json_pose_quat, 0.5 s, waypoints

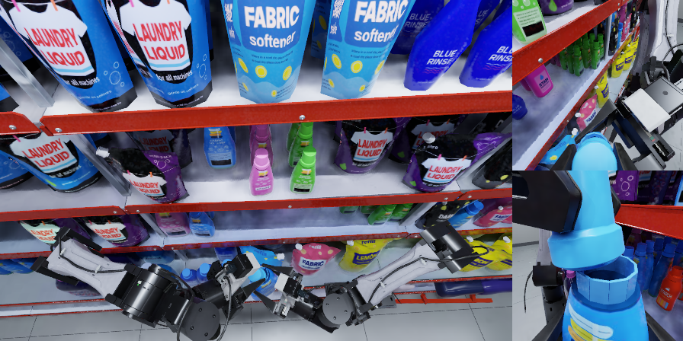R 10 1 254, 50 87 2, 86 -50 3, 60. L 1 11 341, 43 -79 -44, -87 -49 3, 33. Camera -136 -3 969, 54 1 -84, -3 -100 -3
{"right": {"position": [0.010, 0.001, 0.254], "rotation": [0.347, -0.601, -0.359, -0.624], "gripper": 0.060}, "left": {"position": [0.001, 0.011, 0.341], "rotation": [0.280, 0.735, -0.421, 0.452], "gripper": 0.033}}

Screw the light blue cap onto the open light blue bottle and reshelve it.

{"right": {"position": [0.010, 0.001, 0.256], "rotation": [0.350, -0.601, -0.358, -0.624], "gripper": 0.020}, "left": {"position": [0.008, -0.003, 0.337], "rotation": [0.258, 0.758, -0.429, 0.418], "gripper": 0.029}}
